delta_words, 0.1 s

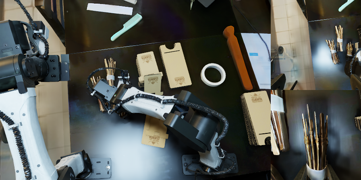R -46 900 273, 1 94 34, 100 1 -5, 31. L -239 599 280, 0 88 47, 100 0 2, 94. Camera 918, 0 94 33, 100 0 0

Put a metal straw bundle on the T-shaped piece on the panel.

R left 1 up 22 away 1 tipaway 0 close 15 L right 0 open 1
